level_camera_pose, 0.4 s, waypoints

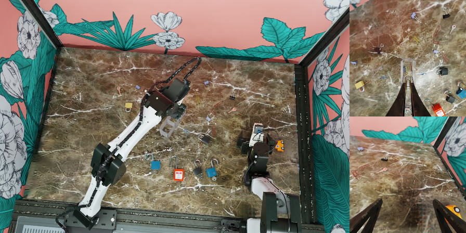R 332 1165 289, 19 52 83, 98 -11 -16, 97. L 8 1092 378, 21 94 27, 84 -3 -54, 9. Camera 1226, 0 95 30, 100 0 0
R583791322519552583598489484097 L502773344521594527584497446009

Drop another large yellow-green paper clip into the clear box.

L502775344521594527584497445007
